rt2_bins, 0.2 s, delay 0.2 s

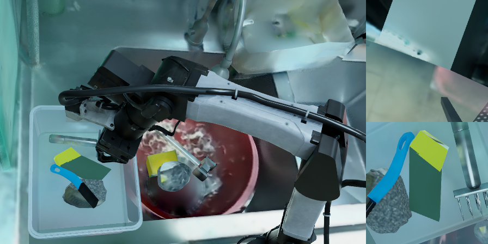R 318 -22 459, 10 24 -97, 71 -70 -10, 53. L 270 478 621, 44 -2 -90, 1 -100 3, 92. Camera 75 193 1175, 28 -45 -85, -46 -84 29

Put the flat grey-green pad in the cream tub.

0 128 128 127 127 128 128 105 128 128 128 128 128 128 0
